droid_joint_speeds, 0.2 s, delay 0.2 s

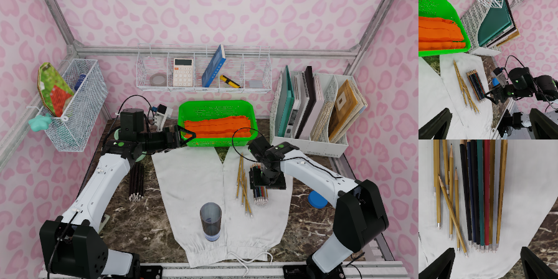R joints 29 94 74 -63 5 31, 284 -166 100, 12 -4 -99, -3 -100 3, 79. L joints -8 80 74 -26 53 -28, 353 115 305, 38 -86 -34, -41 -48 77, 92. Camera -128 40 876, 64 0 -77, 0 -100 -1

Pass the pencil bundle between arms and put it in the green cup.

[-0.01, 0.08, -0.16, 0.26, 0.00, -0.01, 0.16, 0.00, 0.00, 0.00, 0.00, 0.00, 0.00, 0.00]
